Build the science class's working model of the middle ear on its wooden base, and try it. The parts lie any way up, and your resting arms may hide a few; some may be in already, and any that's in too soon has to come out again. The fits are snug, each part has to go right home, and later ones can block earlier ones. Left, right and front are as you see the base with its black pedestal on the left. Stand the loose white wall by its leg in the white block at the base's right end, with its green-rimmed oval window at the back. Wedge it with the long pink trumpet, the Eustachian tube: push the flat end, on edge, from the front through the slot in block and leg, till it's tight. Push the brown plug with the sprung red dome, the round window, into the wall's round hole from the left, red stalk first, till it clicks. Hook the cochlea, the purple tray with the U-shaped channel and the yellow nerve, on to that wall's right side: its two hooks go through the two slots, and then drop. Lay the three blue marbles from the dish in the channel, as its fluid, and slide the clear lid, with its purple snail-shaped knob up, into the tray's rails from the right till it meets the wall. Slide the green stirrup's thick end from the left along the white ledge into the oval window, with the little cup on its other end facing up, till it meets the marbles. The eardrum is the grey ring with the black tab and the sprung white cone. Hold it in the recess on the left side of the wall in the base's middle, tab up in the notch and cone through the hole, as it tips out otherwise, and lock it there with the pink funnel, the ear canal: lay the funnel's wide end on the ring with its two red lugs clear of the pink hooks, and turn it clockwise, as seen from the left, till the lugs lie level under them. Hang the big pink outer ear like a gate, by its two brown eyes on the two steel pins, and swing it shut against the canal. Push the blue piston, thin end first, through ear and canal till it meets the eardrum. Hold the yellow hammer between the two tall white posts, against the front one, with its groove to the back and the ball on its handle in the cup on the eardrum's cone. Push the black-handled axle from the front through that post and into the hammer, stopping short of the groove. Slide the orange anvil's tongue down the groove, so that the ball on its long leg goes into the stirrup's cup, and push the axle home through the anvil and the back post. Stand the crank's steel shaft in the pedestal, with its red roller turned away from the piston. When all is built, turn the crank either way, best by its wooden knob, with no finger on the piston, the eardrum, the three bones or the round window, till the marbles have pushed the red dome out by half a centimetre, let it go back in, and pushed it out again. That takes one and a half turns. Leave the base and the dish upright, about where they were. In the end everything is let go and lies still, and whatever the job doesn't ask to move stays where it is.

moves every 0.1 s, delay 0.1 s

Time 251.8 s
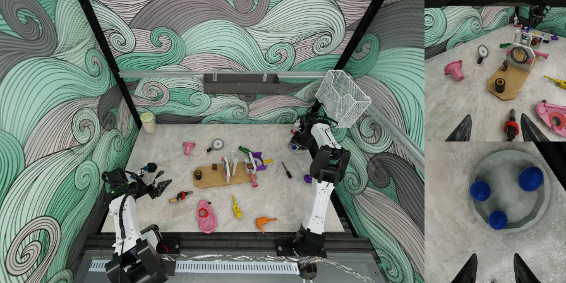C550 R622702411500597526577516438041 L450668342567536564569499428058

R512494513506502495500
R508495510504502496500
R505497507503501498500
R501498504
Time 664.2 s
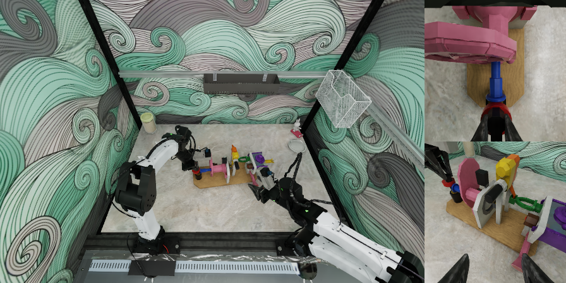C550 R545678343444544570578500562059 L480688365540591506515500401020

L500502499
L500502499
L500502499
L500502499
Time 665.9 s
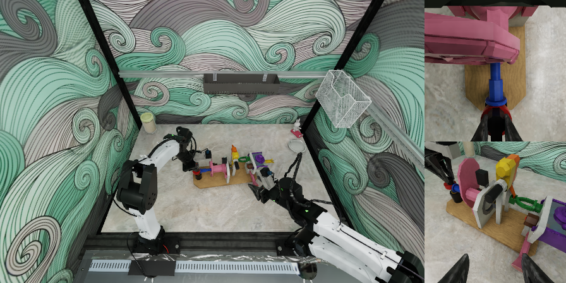C550 R545678343444544570578500562059 L480691366540592505513499401020

L500503499499499504490
L500503499498499504490
L500503499498499504490
L499503499498499504490
L499503499498499504490
L499503499498499503490
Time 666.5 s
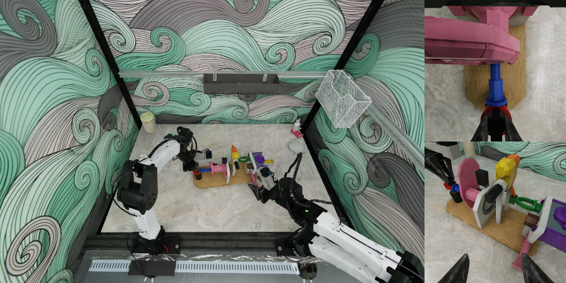C550 R545678343444544570578500562059 L480691366538592505514499401020

L498503499
L498503499
L499503498
L499503499
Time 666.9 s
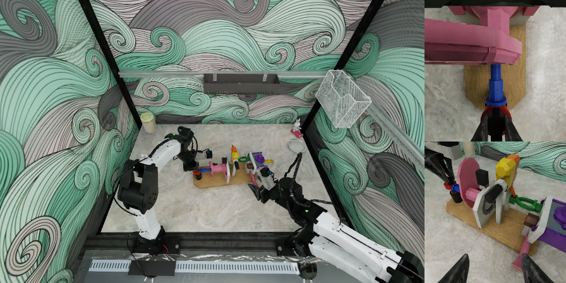C550 R545678343444544570578500562059 L480691366537593504514499401020

L499501499
L500500500500500500490
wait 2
L499501499500500500528
L499501499500500500528
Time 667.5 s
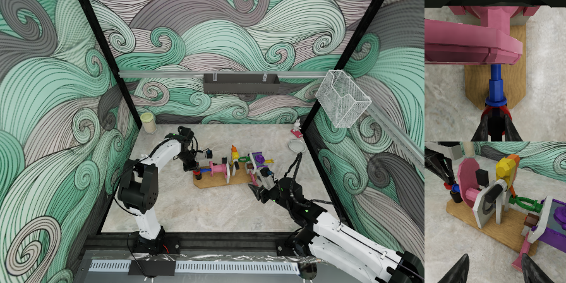C550 R545678343444544570578500562059 L480691366537593504514499401023

L500500499500500500523
L500495501
L500493502
L500493502
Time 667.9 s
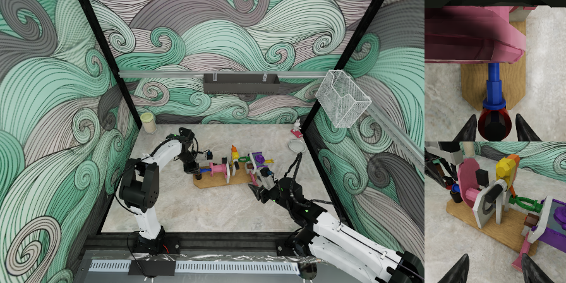C550 R545678343444544570578500562059 L480693365536593502514497401046

L500493501
L500493501
L501493501
L501493501
L501494501
L501496501
L501498501
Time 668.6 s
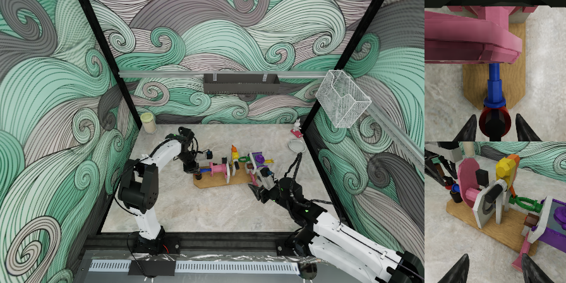C550 R545678343444544570578500562059 L480691365536593504514499401046

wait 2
L496490499
L491481497499500500500
L488470498
L485463499501500499500
L487464495499501500500
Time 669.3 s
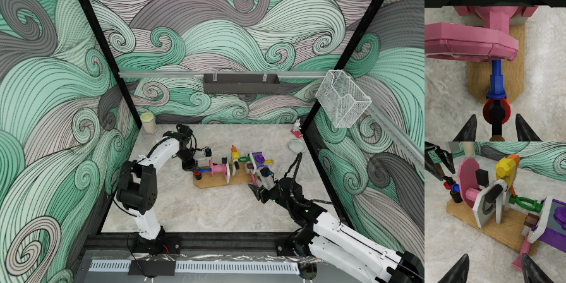C550 R545678343444544570578500562059 L479686366536593505515500401046

L490467489495501500500
L493472492496502501500
L492476495498502501500
L488490495498501501491
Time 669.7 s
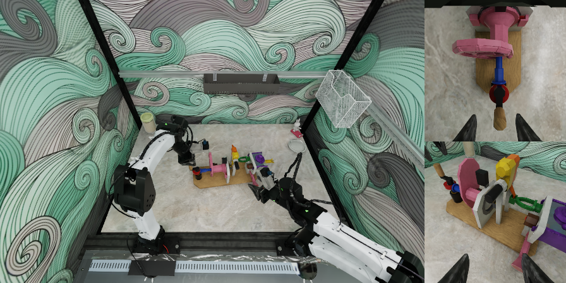C550 R545678343444544570578500562059 L476672367537593507515502401046

L485501495498501502491
L485507494498501502495
L487507494
L488508494498502502500
